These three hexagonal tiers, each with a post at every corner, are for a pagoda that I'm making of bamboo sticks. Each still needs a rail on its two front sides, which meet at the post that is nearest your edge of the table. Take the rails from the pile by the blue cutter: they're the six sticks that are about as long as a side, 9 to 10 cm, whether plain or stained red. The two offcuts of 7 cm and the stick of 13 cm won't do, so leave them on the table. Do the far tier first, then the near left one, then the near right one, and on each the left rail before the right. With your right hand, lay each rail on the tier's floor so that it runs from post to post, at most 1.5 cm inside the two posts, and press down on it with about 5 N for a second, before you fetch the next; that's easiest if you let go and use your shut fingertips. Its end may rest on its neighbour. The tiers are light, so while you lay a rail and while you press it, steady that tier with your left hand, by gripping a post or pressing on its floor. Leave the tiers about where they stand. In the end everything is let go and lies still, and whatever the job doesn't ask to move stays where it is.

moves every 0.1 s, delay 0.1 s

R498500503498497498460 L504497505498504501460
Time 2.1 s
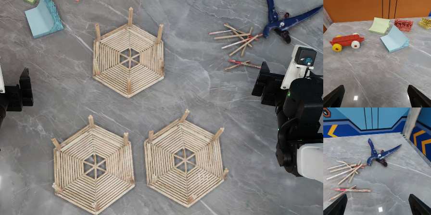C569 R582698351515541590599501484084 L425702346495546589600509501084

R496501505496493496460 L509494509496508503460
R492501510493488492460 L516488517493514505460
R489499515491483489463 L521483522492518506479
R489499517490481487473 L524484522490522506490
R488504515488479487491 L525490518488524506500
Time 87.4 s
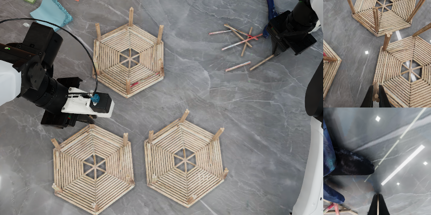C569 R585719368489599492556500417013 L475701318557581488475503403010

R500501502500499501508
R500500502
R501499502
hold
hold
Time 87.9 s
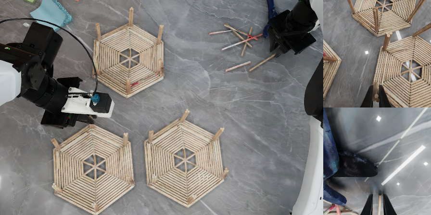C569 R584719369488599493557501418017 L475701318557581488475503403010

hold
R500495500501500500500
R500489502503500499500
R501474505506500499500
R501459508510500498500
R502448509513500498500
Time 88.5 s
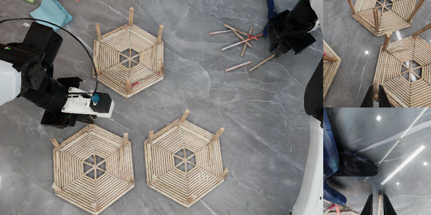C569 R584718369488599494557502418017 L475701318557581488475503403010

R502438511516500498500
R499449506514501495500
R495467500511501492500
R490488493509502487500
R487498494510503483500
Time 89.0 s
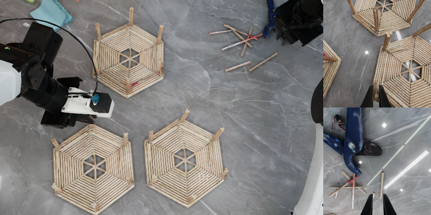C569 R583707368493600502558506419017 L475701318557581488475503403010

R491495501512503484500
R499492511514504488500
R506491516514505491500
R510493513512506493500
R508494510510505494500
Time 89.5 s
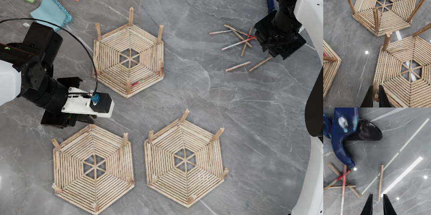C569 R578712365504600506560502420017 L475701318557581488475503403010

R505492508509504495500
R505490509509503496500
R505490509509503496500
R504489509508503497500
R503487508508503497500
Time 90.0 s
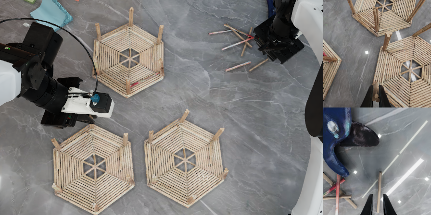C569 R579716365507599508558502419017 L475701318557581488475503403010

R503485508508503497500
R503486507507502497500
R503485506507502497500
R503484506507502498500
R502485506506502498500
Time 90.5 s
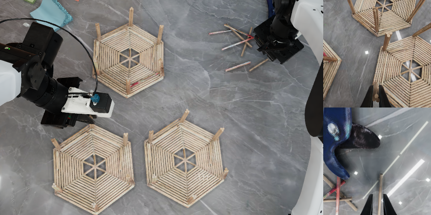C569 R579716366507599509558503419017 L475701318557581488475503403010

R502485506506502498500
R502490505504502498500
R501495502
hold
R500502499
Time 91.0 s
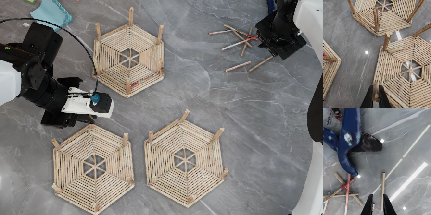C569 R580712368509598514557507418017 L475701318557581488475503403010

R500502499
R500502499
R500502499
R500502499
R500502499
R500502499
R500502499
R500502499
R498507496498501501500
R497511493497502501500
R497515492496502501500
R497518493496501501500
R498518495496501501500
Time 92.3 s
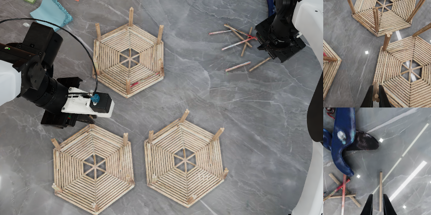C569 R580713366510599512555505417017 L475701318557581488475504403010

R499519496496500501500
R499519497496500501500
R499519497496500501500
R499519497496500501500
R499517497496500501500
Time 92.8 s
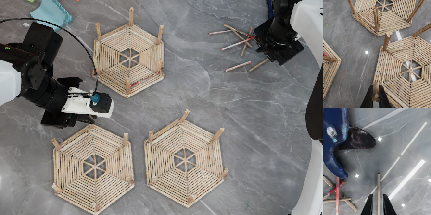C569 R580717365510599509555503417017 L475701318557581488475504403010

R499516497496500501500
R499516497497500501500
R499514498
R499512498
R499512498
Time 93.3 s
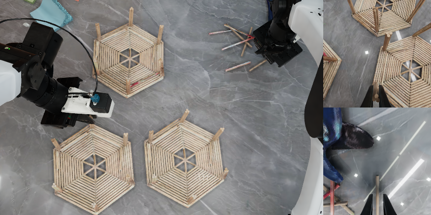C569 R580718365510599508555502417017 L475701318557581488475504403010

R499512498
R499512498497500501495
R498512498497500501495
R499510498498500501495
R499505499499500501495
R499505499499500500495
R500505498498500500495
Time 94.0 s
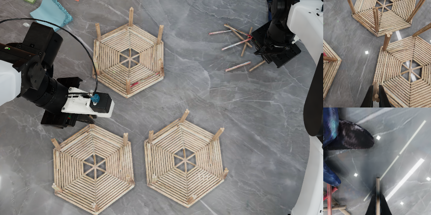C569 R579720365509599508555502417005 L475701318557581488475504403010

R500505497
R500505496
R500504496
R501504496
R501504496498500500508
R500504496
R500504497
R500504497
R500504497
R500504496
R500504497
R500504497
R501504497
R501504497
R500504496
R500504497
R500504497
R500495499501500500500
R500486501503500500500
R500476503506500500500
R500466505508500500500
R500452504508500500500
R500437504508500500500
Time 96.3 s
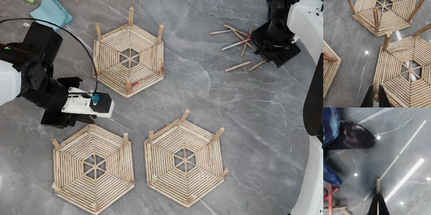C569 R579719364509599507555501417004 L475701318557581488475504403010

R496429496509496500500
R492427490511492500500
R487438476509486501500
R482453467507482501500
R480465464506480501500
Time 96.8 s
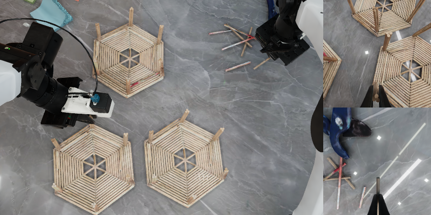C569 R577705356508599509562502422004 L475701318557581488475504403010

R480470465507479502500
R480468470509479502500
R480467473511479503500
R479467474512478503500
R479469473511478503500
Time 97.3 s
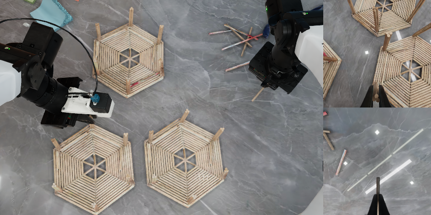C569 R570701336505600507580500440004 L475701318557581488475504403010

R480470472510478503500
R480471472510479503500
R480473469509479504500
R480474467508479504500
R480476465507479504500
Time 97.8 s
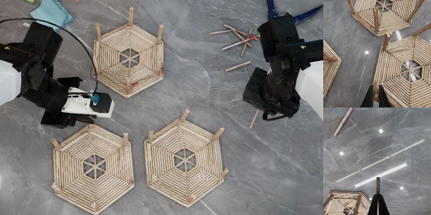C569 R564697322501600509592503462004 L475701318557581488475504403010

R480477464507479504500
R478478463506479504500
R477478463506479504500
R474480464506478504500
R473481465506478504500
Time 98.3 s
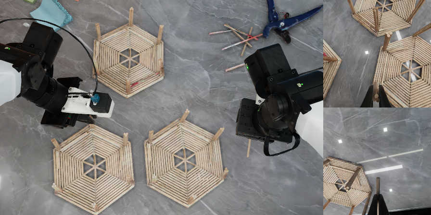C569 R555693307496599510599505488004 L475701318557581488475504403010

R470483468506478504500
R467483470506479505500
R464485475506479505500
R461485478507480506500
R459485484507482506500
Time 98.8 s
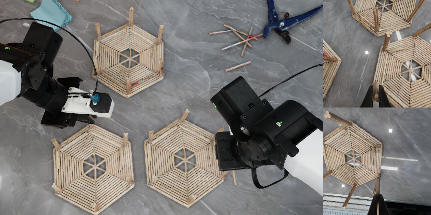C569 R543692295494599509599505516004 L475701318557581488475504403010

R457485489508483507500
R453484496509484507500
R450482502510485509500
R447481505510485510500
R446480506510485511500
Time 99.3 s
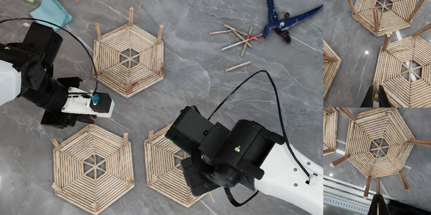C569 R528692289492599507591504540004 L475701318557581488475504403010

R445480505510484510500
R445479505510483510500
R445479504510482511500
R445479504509481511500
R445478503509481511500
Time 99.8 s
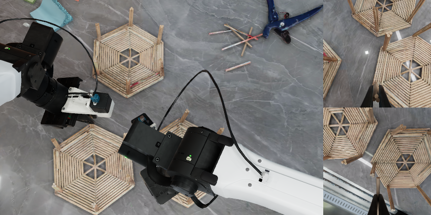C569 R508693287488599509579504561004 L475701318557581488475504403010

R444478503508480511500
R444477502508480511500
R444477501508480511500
R444476499508479511500
R445476499507479510500
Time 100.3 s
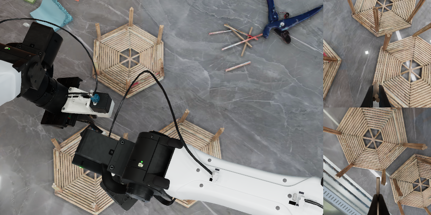C569 R491693285484598509565504576004 L475701318557581488475504403010

R446480499507480509500
R448485499506481508500
R458498498504485505500
R464508499502489503500
R471513500501493502500
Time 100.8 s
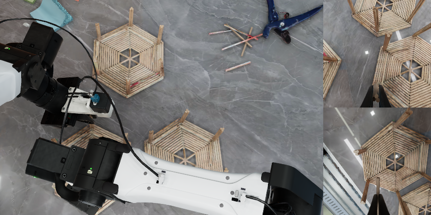C569 R475698284485599508549501587004 L475701318557581488475504403010

R473512502500496503500
R476502502501497506500
R477496501501497507500
R478492501502497509500
R477492500502497509500
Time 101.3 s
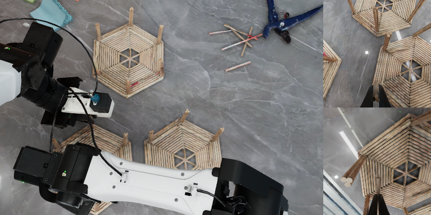C569 R471710283491599506547499588004 L475701318557581488475504403010

R479492501501498508500
R481491501501498508500
R481487501501498508500
R482485501502498509500
R483486500502498509500
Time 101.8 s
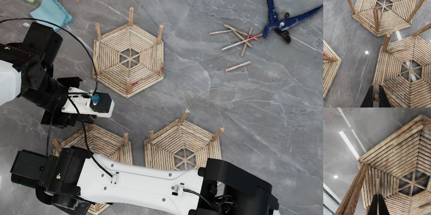C569 R470714283492600505547499588004 L475701318557581488475504403010

R483488500502498509500
R484490499501498509500
R487490500501499508500
R488488500501499507500
R488486500501499507500
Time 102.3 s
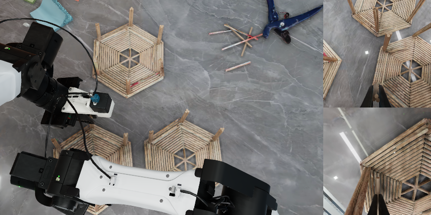C569 R469715283491599506546499589004 L475701318557581488475504403010

R488485500501498507500
R488484500501498508500
R488484500501499508500
R489484500501499507500
R492485500501499505500
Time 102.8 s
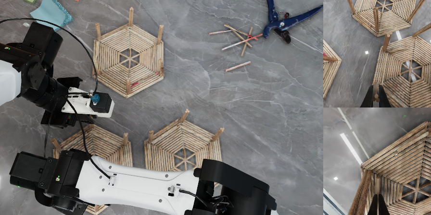C569 R467715283489599506546500589004 L475701318557581488475504403010

R495486500501499504500
R496486500501499504500
R496488500501499503500
R498493500
hold
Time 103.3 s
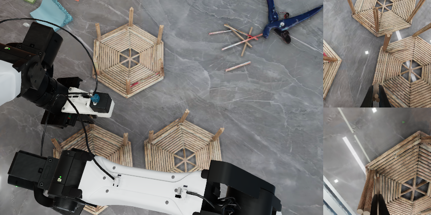C569 R466711283485599507545501589004 L475701318557581488475504403010

R500502500
R500502500
R500502500
hold
R500502500
R500503500
R501503500
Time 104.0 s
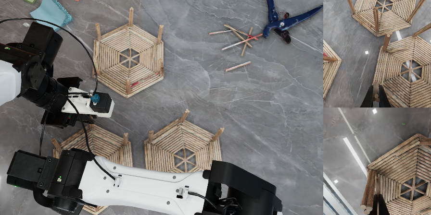C569 R465711283484598507545501589004 L475701318557581488475504403010

R501503500
R501503500
R501507500
R502512500499500498500
R504515499499500497500
R505518499498500495500
R505519499498500495500
R505518499498500495500
R504514499499500497500
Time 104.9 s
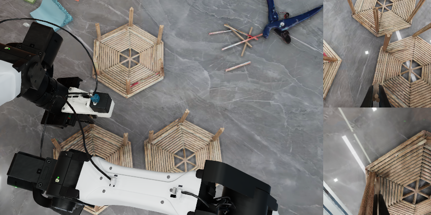C569 R466715283488599506545500589004 L475701318557581488475504403010

R503511500
R503508500
R503508500
R504509500
R504508500
R504508499499501498514
R504509499499501498510
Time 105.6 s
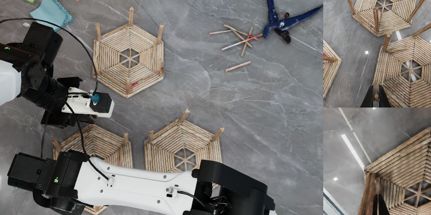C569 R466716283488599506545500589012 L475701318557581488475504403010

R504508499
R504507500
R502505500
R502503500
R501503500
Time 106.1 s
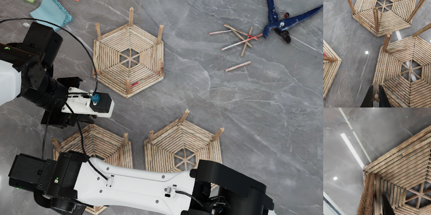C569 R467717283489599506545500589014 L475701318557581488475504403010

R500495500500500500500
R498486500500500502500
R497483500501500503500
R496480500501500504500
R496480500501500504500
R496480501501500504500
R496480501501500504500
R496480501501500504500
R496480501501500504500
R496480501501500504500
R496481501501500504500
R496483501501500504500
R497493501501500502500
R499505501500500499500
R501510500
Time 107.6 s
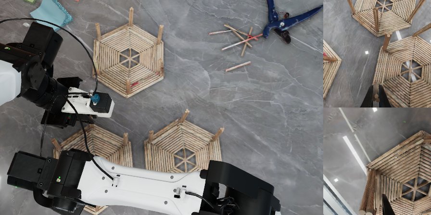C569 R466712283485599506545501589014 L475701318557581488475504403010

R502514500499500496486
R503518500499500496486
R503518500499500496500
R504522499499500495500
R505524498498500494500
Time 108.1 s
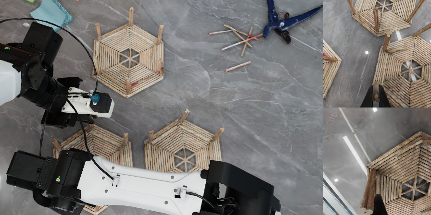C569 R466712283486599506545501589000 L475701318557581488475504403010

R506526498498500493500
R506526498498500494500
R505523499499500494500
R505520499499500495500
R505520499499500495500
R504520499499500495500
R505520499499500495500
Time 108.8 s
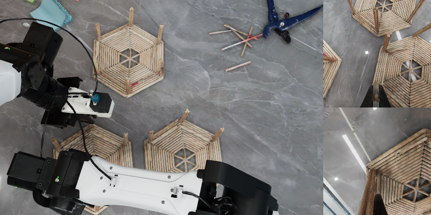C569 R466714283488599505545501589000 L475701318557581488475504403010

R505519499499500496500
R505514499499500497500
R504513499499500497500
R505513499499500497500
R505512499499500497500
R504512499499500497500
R504512499499500497500
R504512499499500497500
R504512499
R504512499
R504512499
R504512499
R504512499
R504512499
R504511499
R504512498
R504512498
R500499500501500501500
R496487502502500504500
R495477502502500506500
R494467502503500508500
R496452501503500509500
R498437501503500510500
R502423500504501513500
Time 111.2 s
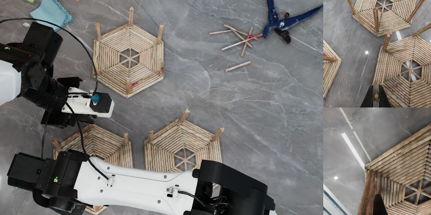C569 R467713282488599505545501589000 L475701318557581488475504403010

R506415499504501515500
R516423500504503514517
R525435502503505512517
R537456504501508508513
R543470508499510505500
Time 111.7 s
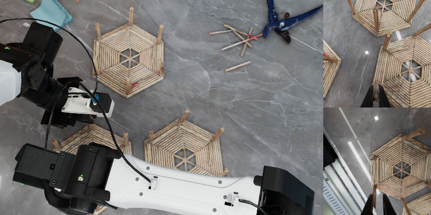C569 R475692282478597508548504588017 L475701318557581488475504403010

R545478511498512505500
R542480512498512506500
R541481510499512507500
R538480510499512508500
R537480510499512508500
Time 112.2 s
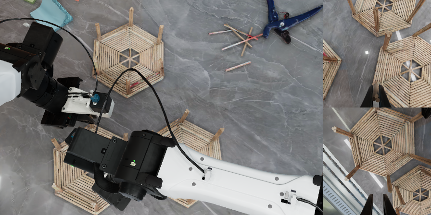C569 R495692287481598507561506579017 L475701318557581488475504403010

R536481511500512508500
R537483512500512507500
R537485512500513507500
R537486515499514507500
R537487516499515506500
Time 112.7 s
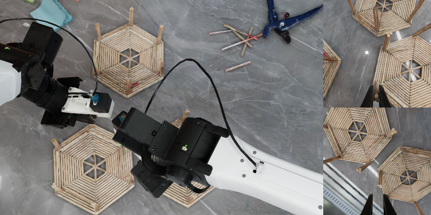C569 R511691293481598507574510567017 L475701318557581488475504403010

R536488519499516506500
R536490519498516505500
R534492522498517505500
R532492524498518505500
R529493527498519505500
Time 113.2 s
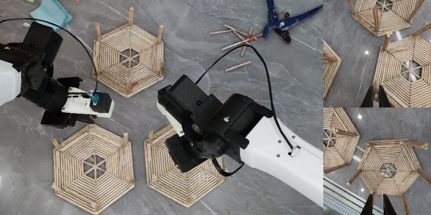C569 R525692304481598507588514545017 L475701318557581488475504403010

R527494529498520505500
R523496531498521505500
R520497534498522504500
R516494538499523505500
R514491542500523505500
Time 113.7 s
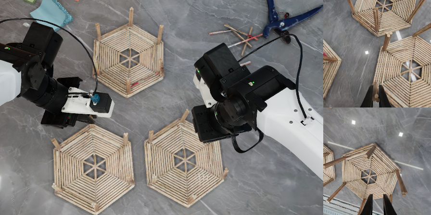C569 R537696316483598504597516516017 L475701318557581488475504403010

R514491543501524505500
R514492543501524505500
R514492542501525504500
R515492543501525504500
R515491544501525504500
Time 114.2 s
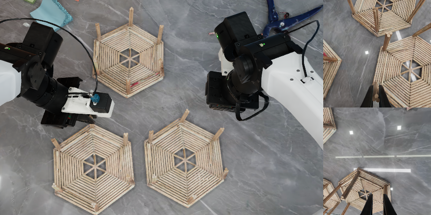C569 R543699330483598504598517487017 L475701318557581488475504403010

R516492544501525504500
R517492544501526503500
R517492542500526503500
R518492541499526503500
R519492539498526502500
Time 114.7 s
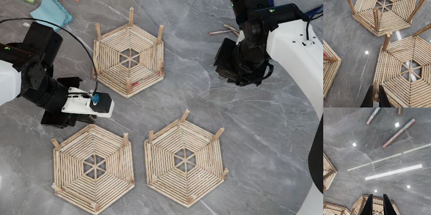C569 R549702347483598506588518457017 L475701318557581488475504403010

R520492538498526502500
R520492536497526502500
R520492535497526502500
R521493535496527502500
R520493532496526502500
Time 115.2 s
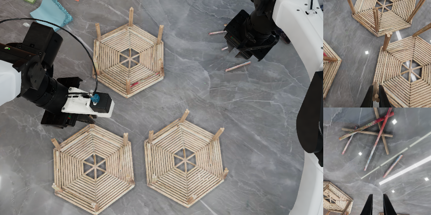C569 R557705366484598507568517428017 L475701318557581488475504403010

R519493527496524501500
R515491518496519501500
R512493512497515501500
R510495507498512500500
R509497506498510500500
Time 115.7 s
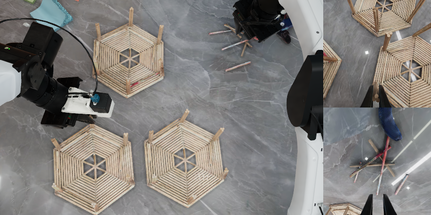C569 R561708374484599506551513415017 L475701318557581488475504403010

R508497506499509500500
R507495507500508500500
R506492504501506500500
R505491503502504500500
R505492503502503500500
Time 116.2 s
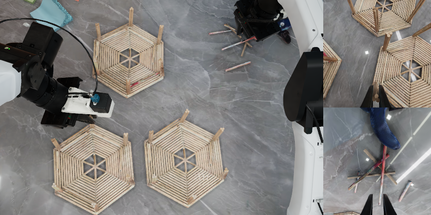C569 R561711375484599504546511412017 L475701318557581488475504403010

R505495503502502500500
R505496503502502500500
R504496503502502500500
R504495502
R504493502
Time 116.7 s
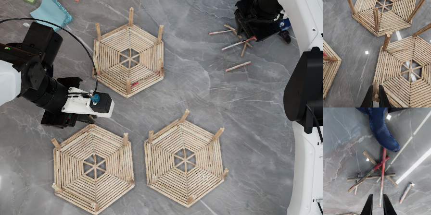C569 R562712375484599505545511412017 L475701318557581488475504403010

R504493502
R504492502
R504492502
R503493502
R502493502
R500493502
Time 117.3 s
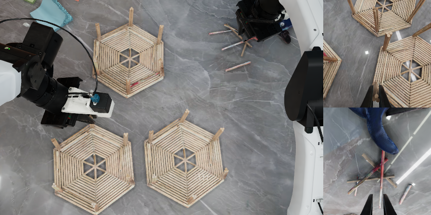C569 R563712375484599505544511411017 L475701318557581488475504403010

R500493501
R500493501
R500493501
R500494501
R499494501
R499494501
R500494501
R500495501
R499496500
R500499500
hold
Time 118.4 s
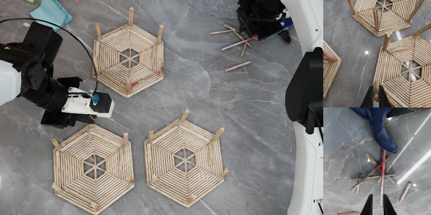C569 R563710376484599506544513411017 L475701318557581488475504403010

hold
hold
R500505499
R501509498498500500500
R501512497497500500500
R501513498497500499500
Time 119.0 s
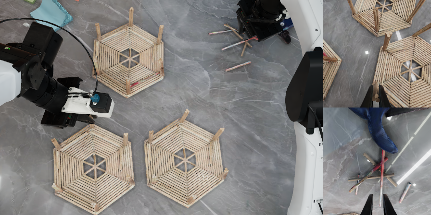C569 R563711376484599506544512411017 L475701318557581488475504403010

R501516497496500499500
R501519497495500500500
R500519497495500500500
R500521496495500500500
R501524496494500500500
R501526495494500500500
R501527495493500499500
R501524495494500499500
R501522496495500500500
R500519496495500500500
